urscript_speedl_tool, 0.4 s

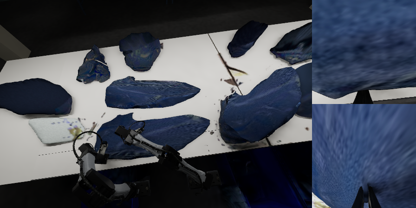R -256 934 189, -29 94 19, 52 32 -79, 9. L -423 948 37, -1 100 -2, 100 1 -7, 0. Camera 967, -5 89 45, 100 6 0

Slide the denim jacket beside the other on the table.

speedl(in_tool([0.002, -0.012, 0.003, 0.05, 0.01, 0.02]), a=5) # right
rq_move(255) # right
speedl(in_tool([0.022, -0.007, 0.000, 0.00, 0.00, 0.00]), a=5) # left
rq_move(255) # left
